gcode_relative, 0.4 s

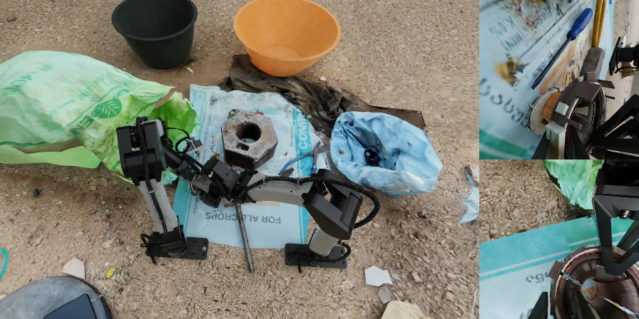R 171 166 75, 16 63 -76, 97 -26 -1, 25. L 237 192 54, -30 -74 -60, -39 -48 79, 17. Camera -159 35 894, 50 1 -87, 6 -100 2

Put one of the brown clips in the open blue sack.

T1 G91 G1 X-6.0 Y2.8 Z1.7 A0.0 B0.0 C0.0 S24.7
T2 G91 G1 X-1.0 Y0.3 Z0.0 A0.0 B0.0 C0.0 S10.3
